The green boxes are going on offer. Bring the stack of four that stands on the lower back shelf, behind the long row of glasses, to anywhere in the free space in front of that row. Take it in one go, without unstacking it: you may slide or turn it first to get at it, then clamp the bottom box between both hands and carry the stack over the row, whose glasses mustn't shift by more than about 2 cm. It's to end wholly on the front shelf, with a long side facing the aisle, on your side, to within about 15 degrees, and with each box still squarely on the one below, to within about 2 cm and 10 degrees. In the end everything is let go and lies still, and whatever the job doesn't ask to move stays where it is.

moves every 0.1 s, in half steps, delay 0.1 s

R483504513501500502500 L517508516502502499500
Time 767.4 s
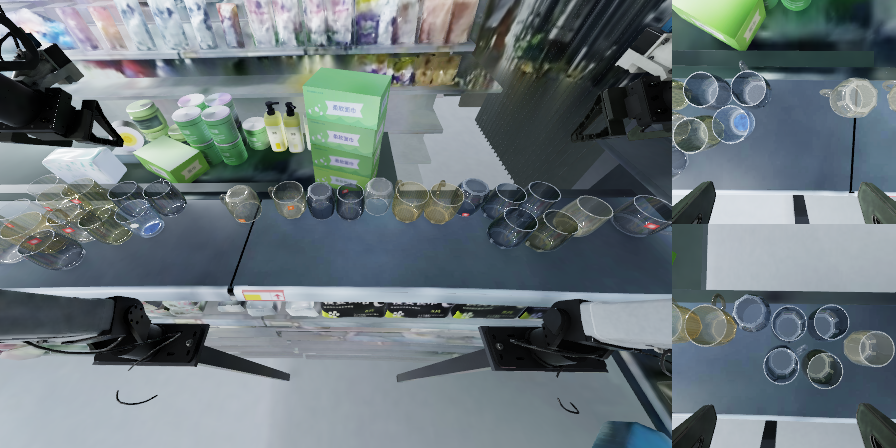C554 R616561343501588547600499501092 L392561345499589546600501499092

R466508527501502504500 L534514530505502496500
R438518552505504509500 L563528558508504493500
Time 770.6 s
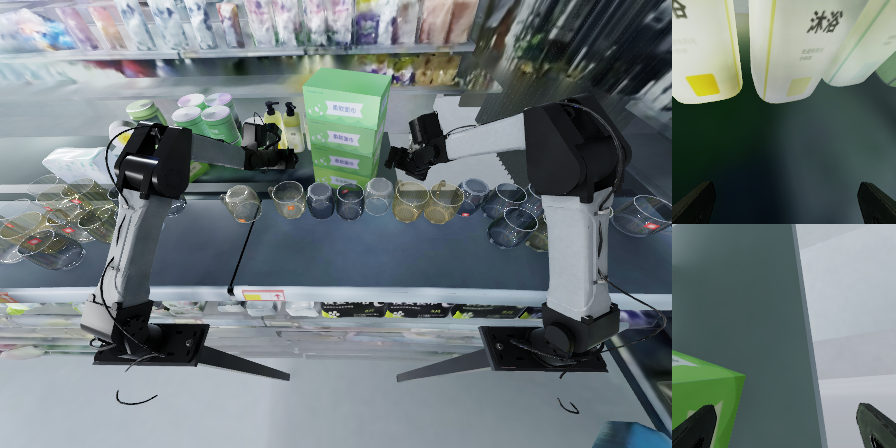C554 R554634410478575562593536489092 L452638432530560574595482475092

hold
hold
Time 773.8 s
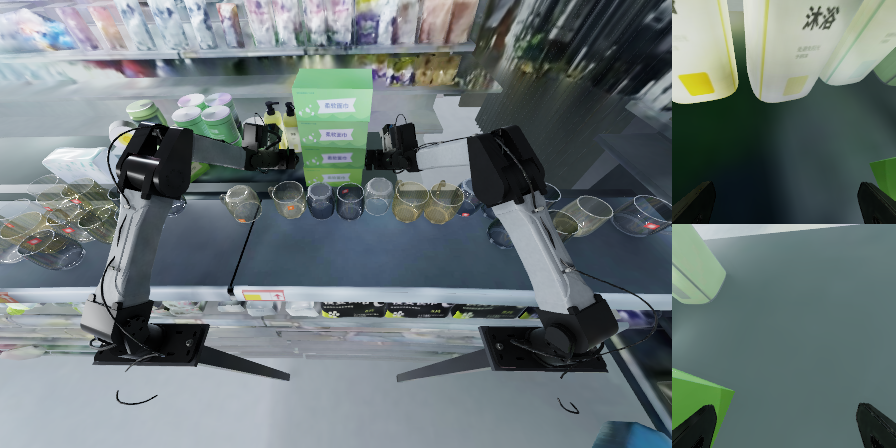C554 R537641431464558573593524527092 L452639432531560574595482475092

R514482498502510491500
R512482498501506496500
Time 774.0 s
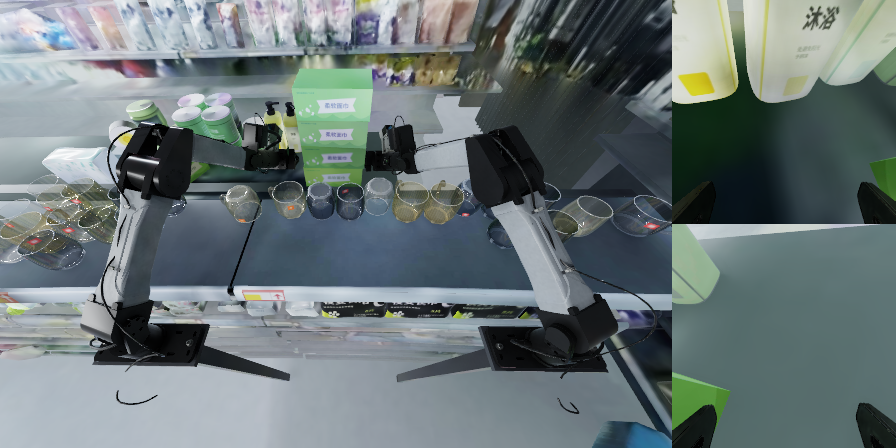C554 R537641431468558575595521524092 L452639432531560574595482475092

R512480498
R510480497
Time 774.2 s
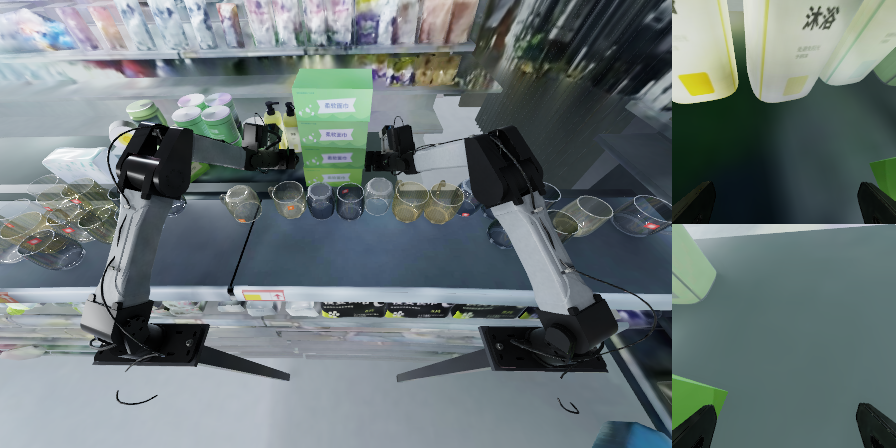C554 R537641431469558575595520524092 L452639432531560574595482475092

R508480498
R507480496
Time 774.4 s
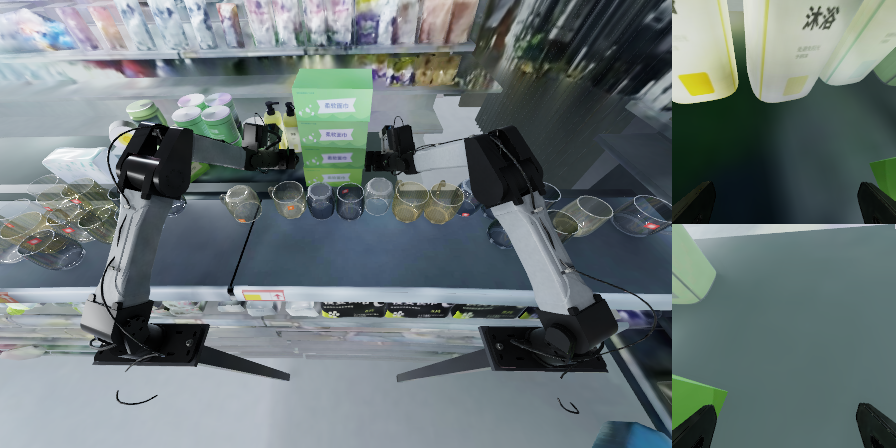C554 R537641431469558575595520523092 L452639432531560574595482475092

R506480498
R502480499
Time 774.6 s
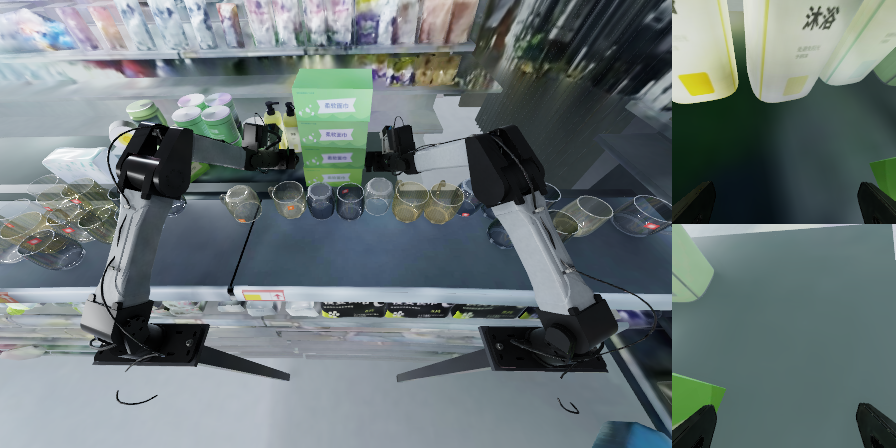C554 R538641430470559575595520523092 L452639432531560574595482475092

R499480504
R497480505
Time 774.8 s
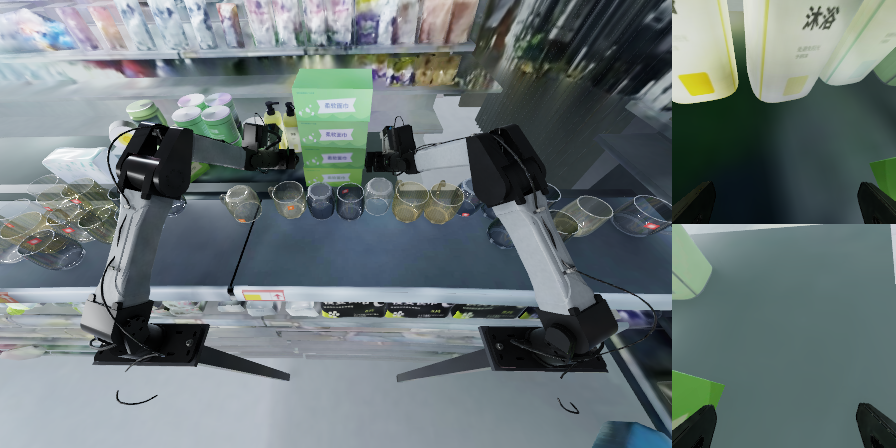C554 R538641430470560575596519522092 L452639432531560574595482475092

R497480505
R495480506
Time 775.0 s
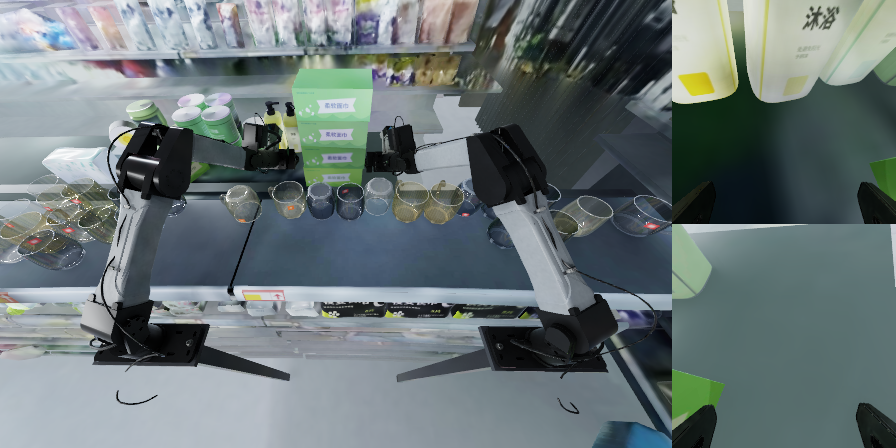C554 R538641429471560575596519522092 L452639432531560574595482475092

R495480506
R497482505
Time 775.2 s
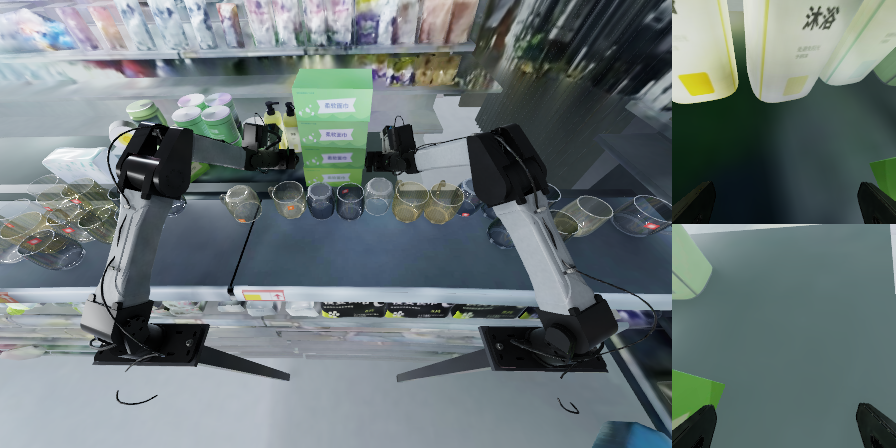C554 R538641429470560575596519522092 L452639432531560574595482475092

R497488505
R497492503
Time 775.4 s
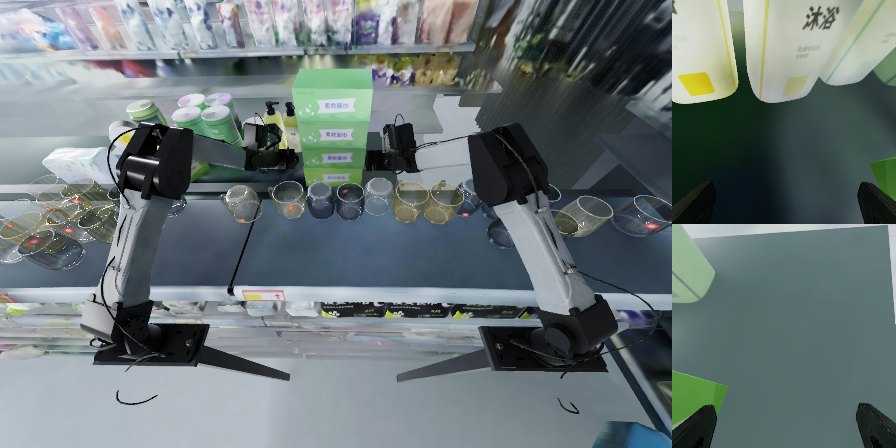C554 R538639430470559575595519523092 L452639432531560574595482475092

R499496502
R499496502
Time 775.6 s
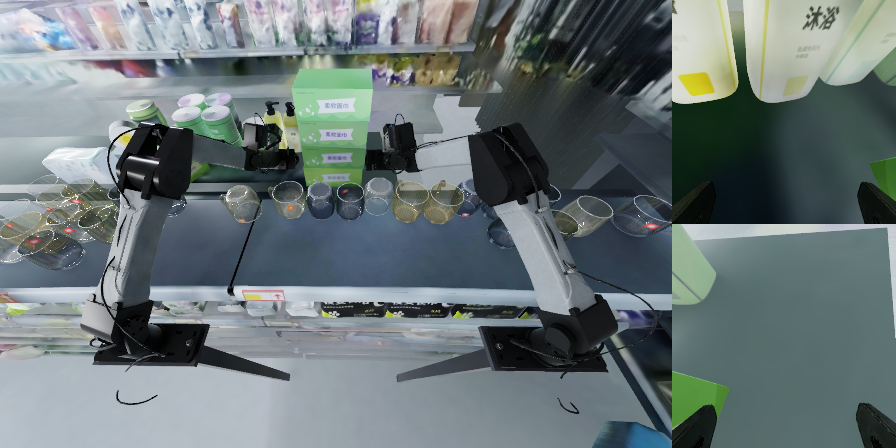C554 R538639430470559575595519523092 L452639432531560574595482475092

R499496502
R497496503
R497496503
R499496502
R499496502
R499496502
R499498502
R497480503504502501500 L500488492
R497462503507502502500 L499480484504500499500
R498464499507502502500 L506482479
R500474494505504503500 L513484473501502498500
